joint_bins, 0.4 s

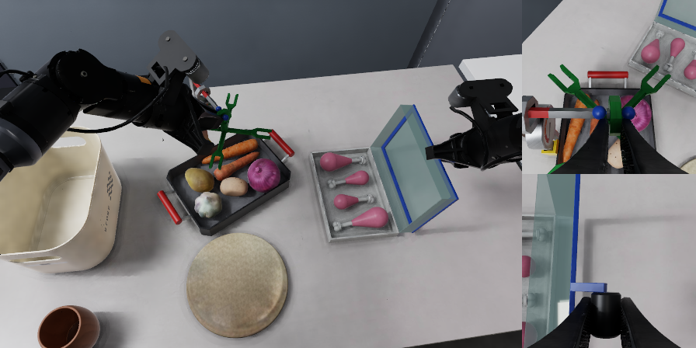R joints -16 92 -59 16 37 -33, 357 -409 158, 47 -2 -88, -3 -100 1, 20. L joints -33 115 -102 -35 50 53, 433 -3 227, 34 -64 -69, -89 -46 -1, 8. Camera 60 -30 639, 53 -7 -85, -14 -99 0

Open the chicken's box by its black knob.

115 139 130 142 119 103 35 128 128 128 128 128 128 0
